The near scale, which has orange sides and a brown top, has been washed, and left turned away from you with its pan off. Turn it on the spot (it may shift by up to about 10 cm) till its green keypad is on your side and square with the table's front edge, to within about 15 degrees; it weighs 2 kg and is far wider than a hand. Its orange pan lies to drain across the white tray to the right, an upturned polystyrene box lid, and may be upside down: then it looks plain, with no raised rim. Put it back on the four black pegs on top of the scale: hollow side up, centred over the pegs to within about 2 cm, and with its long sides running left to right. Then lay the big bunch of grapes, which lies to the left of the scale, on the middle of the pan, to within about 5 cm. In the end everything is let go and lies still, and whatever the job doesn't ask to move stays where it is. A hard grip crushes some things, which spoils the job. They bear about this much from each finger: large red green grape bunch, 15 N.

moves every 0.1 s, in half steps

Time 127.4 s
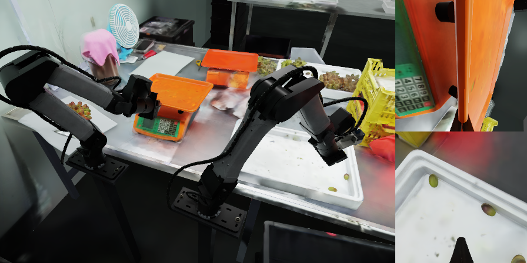C541 R624667402558578521524508403000 L463645456535551579518414548002

R523478514507498486500 L468496519510482501498
R516484510506498489500 L473496516509484503498
R509490505502498494500 L472498514508484503498
R503496503 L472498514507484504498
L472498514507484504498
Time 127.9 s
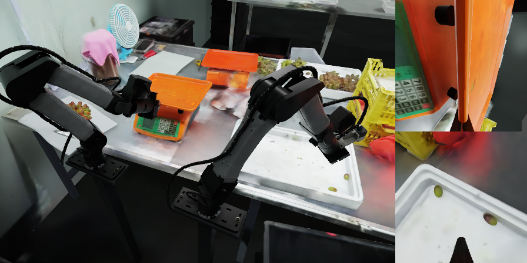C541 R627665403563574523524510403000 L462644457534550580517413547002

L475498512507484504498
L480498510506488502498
L487498508504492501498
L492498504
hold
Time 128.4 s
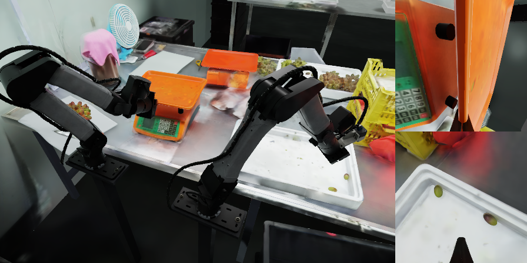C541 R627665403563574523525509404000 L459644458528548583515412546002

hold
hold
hold
hold
hold
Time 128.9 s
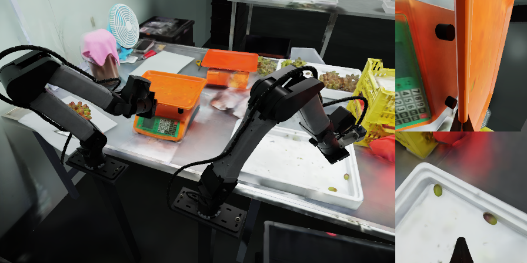C541 R627665403562575523525509404000 L459644458528548583515412546002

hold
hold
R504498501
R516518503 L503526510496502501498
R530538506 L504550518492502504498
R540556507 L504560520492502504498
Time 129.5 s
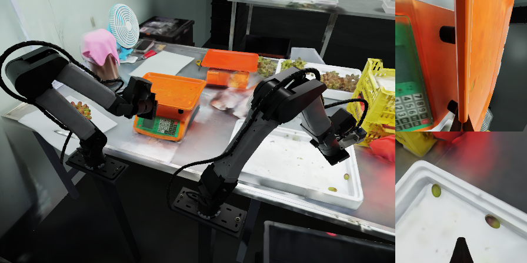C541 R628669404561576522525508404000 L459649460526551582516414548002

R544560507 L506552513495504502498
R547540504504502495500 L510526508501506496498
R552518501505502491500 L509522503501506496498
R554498495505502491500 L506518500500506500498
R554492491505502491500 L505514498
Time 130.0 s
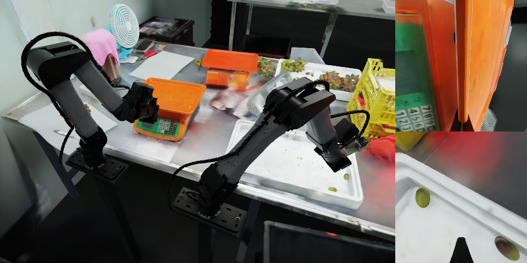C541 R636678406561576523525509404000 L459654462526551582515414549002

R546492490504502495500 L504512495499506504498
R536496489 L502510494499504504498
R527502488 L501510496497504503514
R524504487 L501510496497504503510
R526504486 L500512494497504503518
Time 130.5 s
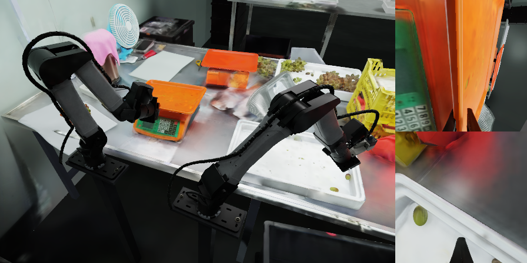C541 R642677406562575524526510404000 L460653462528548583513412546015

R529504484 L497518490494504506509
R529502483 L495520490494504506512
R529502483 L495522490492502506506
R520504484 L495522490492502506500
R513504486 L494516494494500504500
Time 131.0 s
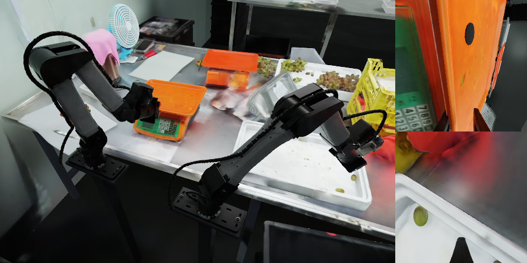C541 R647677405562575524526510404000 L461653462529549582515413547027

R489496488 L488502475494500504500
R473488493 L479488455494500504500
R459466490 L474470440
R456434487 L473462438497496503500
R460384488503502492500 L470458452493494508500
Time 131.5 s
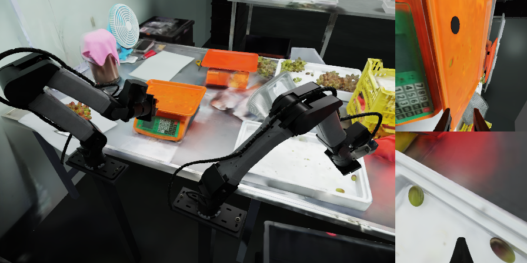C541 R640678403559578523525510404000 L460644455533545583512411544027

R462356489503502491500 L467456461489492513500
R462360487503502491500 L471472480488490515500
R461386485502504494500 L479488487489492513500
R461420485 L480512491489494513500
R463452485 L484518492492494510500
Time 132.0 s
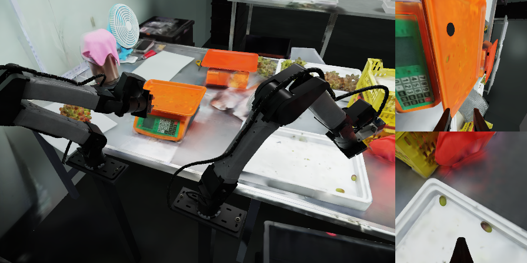C541 R636655402563574525527510404000 L457639451530549582515413547027

R465462484497504503500 L491504497496494505500
R469462485 L494498500
R474456485 L496496501
R479452487 L499492502
R480456489 L501492503
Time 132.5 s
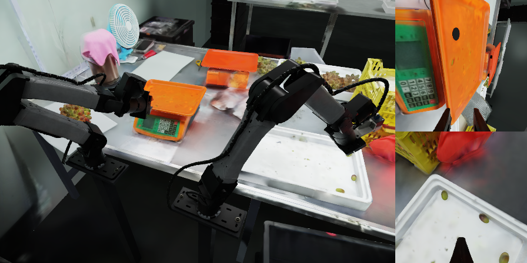C541 R632651401561575525527510404000 L456640451527551581516414549027

R482460490 L502494501
R482464490 L502496501
R482464490
R485466488
R487468489
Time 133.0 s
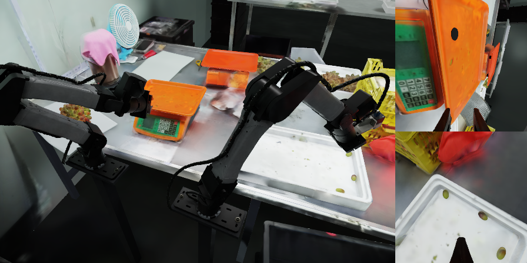C541 R631648401561576524527509404000 L456639451527551582516414549027

R489472490
R489476490
R491478490
R491476490
R494476494
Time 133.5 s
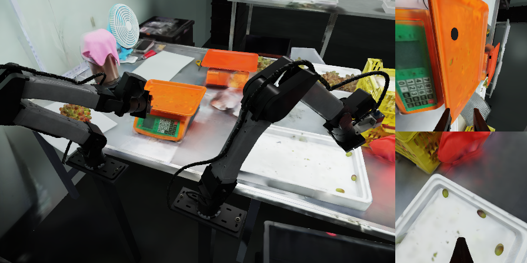C541 R630647400562575524526509404000 L456639451527551582516414549027

R499482497
R498496499
R498506499
R498508499
R500504500
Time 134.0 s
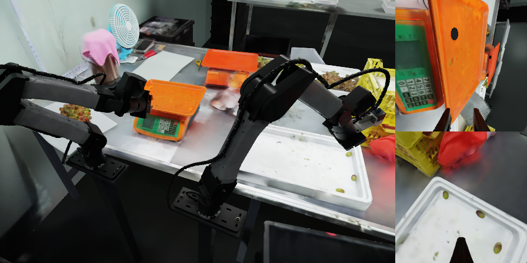C541 R630645400563574523525509404000 L456639451527551582516414549027

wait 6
L471498509493502502500
L444498517487502508500
L442502514484504509500
L443504506479510512500
L440516503473514516500
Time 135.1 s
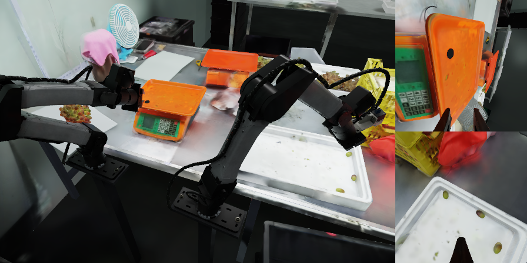C541 R630645400563574523525509404000 L445636456523555581514416553027

L427520504469514517500
L427518503469518517500
L433518498468522514500
L437518498466522512500
L439520498466522512540
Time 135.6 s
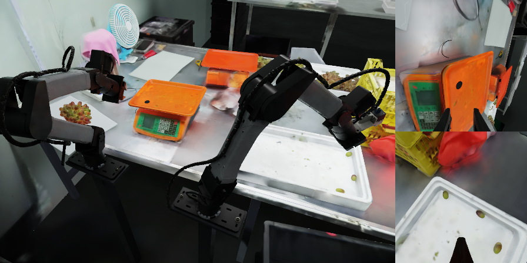C541 R630645400563574523525509404000 L426635461515569571520427566036

L439516498469522511540
L439514498470522509540
L436514501471520509527
L436514501471520509518
L436512501474518508505
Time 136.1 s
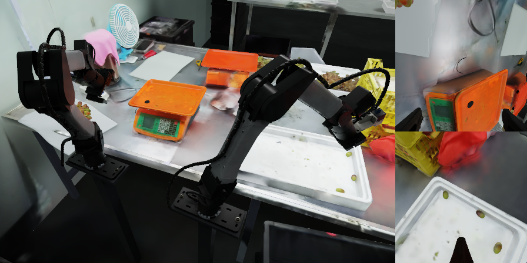C541 R630645400563574523525509404000 L411637465512580558527441576092

L432514502474516508500
L430516501472514507500
L432518502472512507500
L430520501472512507500
L428522501472510507500
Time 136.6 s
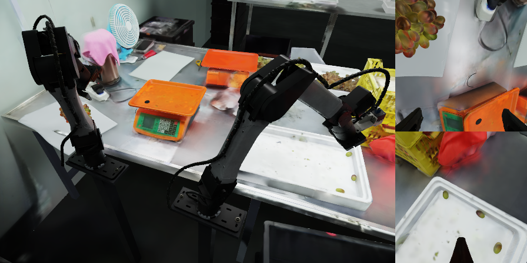C541 R630645400563574523525509404000 L394637471508589545534455582093

L424522499472508507500
L422524499470508507500
L421526496470506509500
L422528494470506509500
L422530492470504509500
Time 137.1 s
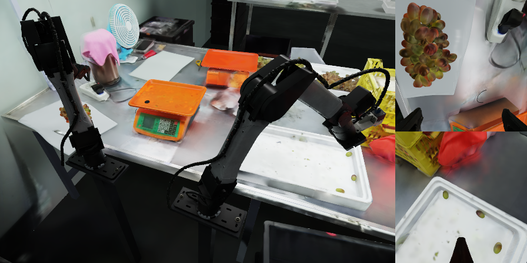C541 R630645400563574523525509404000 L377640477503594533539468587093

L422530494468504508500
L422530494468504508500
L420532492468504506500
L426532487468502506500
L434530484469502504500
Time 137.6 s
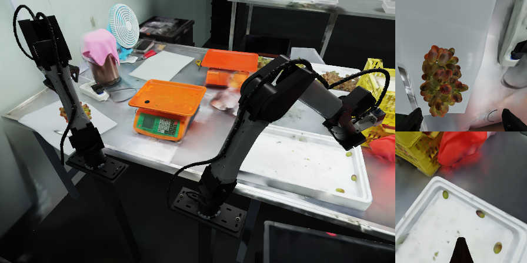C541 R630645400562575523525509404000 L361643482496597522542481589093

L450528481472502503500
L462526476475502500500
L471524473477500499500
L475522475477500499500
L479522476480500497500
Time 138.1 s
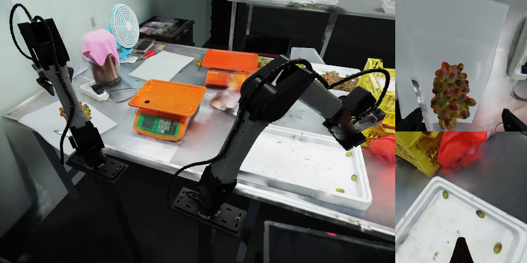C541 R630645400563574523525509404000 L351644484491599514544491590093

L482522477482500496500
L485524476482498496500
L485522476482498496500
L485522476482498496500
L488522475485498495500
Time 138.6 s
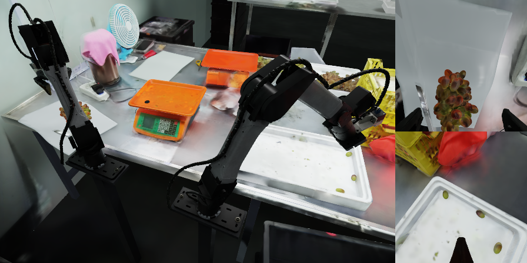C541 R630645400563574523525509404000 L347645485489599511544495590093

L493522472485498495500
L499520472487498494500
L502518475487498494500
L502518475489498494500
L501518477489498494500
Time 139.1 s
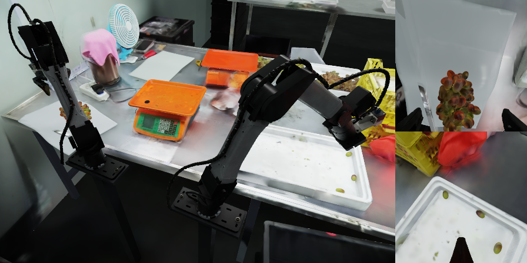C541 R630645400563574523525509404000 L346646484490599509544497590093

L501518479491498495500
L501514484493500496500
L503508491
L504504495
L503504497
